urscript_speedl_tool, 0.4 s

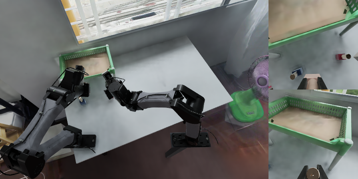R -152 766 456, -55 36 76, 80 -5 60, 15. L -268 745 413, 4 80 60, 100 0 -6, 17. Camera 937, -1 88 47, 100 1 0

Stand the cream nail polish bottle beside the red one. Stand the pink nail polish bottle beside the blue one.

speedl(in_tool([-0.119, 0.072, 0.001, -0.06, 0.00, 0.02]), a=5) # right
rq_move(255) # right
speedl(in_tool([-0.076, 0.023, 0.079, 0.12, 0.01, -0.13]), a=5) # left
rq_move(255) # left
